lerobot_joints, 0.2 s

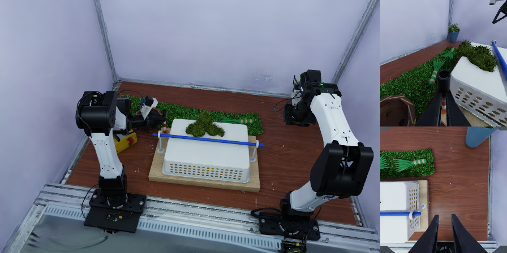R joints 2 74 76 -66 0 2, 292 -294 225, 43 0 -90, 0 -100 0, 26. L joints 10 97 32 32 66 27, 350 210 115, 50 -84 -21, -85 -52 5, 9. Camera -440 -13 882, 70 9 -71, 15 -99 1
{"right_j1.pos": 2.0, "right_j2.pos": 74.1, "right_j3.pos": 76.0, "right_j4.pos": -66.1, "right_j5.pos": 0.1, "right_j6.pos": 2.0, "right_grip.pos": 28, "left_j1.pos": 9.7, "left_j2.pos": 97.0, "left_j3.pos": 32.3, "left_j4.pos": 31.9, "left_j5.pos": 65.6, "left_j6.pos": 27.0, "left_grip.pos": 10}

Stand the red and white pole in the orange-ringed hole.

{"right_j1.pos": 2.0, "right_j2.pos": 74.1, "right_j3.pos": 76.0, "right_j4.pos": -66.1, "right_j5.pos": 0.1, "right_j6.pos": 2.0, "right_grip.pos": 28, "left_j1.pos": 9.8, "left_j2.pos": 97.6, "left_j3.pos": 31.3, "left_j4.pos": 37.5, "left_j5.pos": 67.0, "left_j6.pos": 27.1, "left_grip.pos": 0}
